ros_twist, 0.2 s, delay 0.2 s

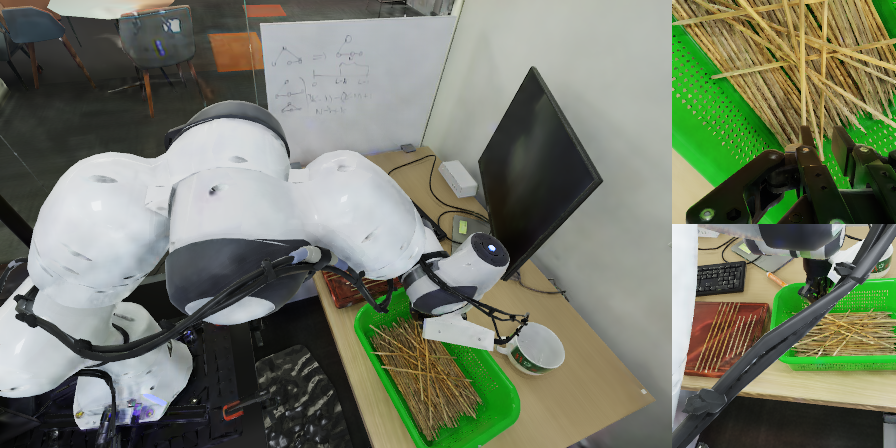R 621 -72 122, -1 7 -100, -89 46 4, 22. Camera 249 -327 875, 25 62 -74, 95 -31 6

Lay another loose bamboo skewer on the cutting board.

twist: {linear: {x: -0.001, y: -0.018, z: -0.013}, angular: {x: 0.00, y: -0.01, z: 0.05}}
gripper: {position: 0.022}
